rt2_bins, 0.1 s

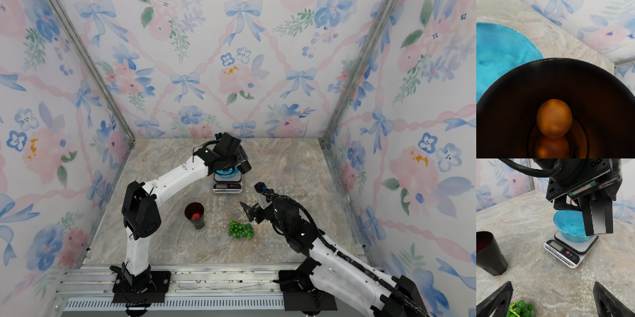R 245 -100 196, 72 60 -34, 64 -77 -1, 83. L 434 -51 201, 63 -34 -70, 17 -82 55, 69. Camera -122 -48 885, 63 -1 -78, -1 -100 0

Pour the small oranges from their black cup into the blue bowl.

0 128 128 128 128 128 128 24 128 125 122 113 139 125 179
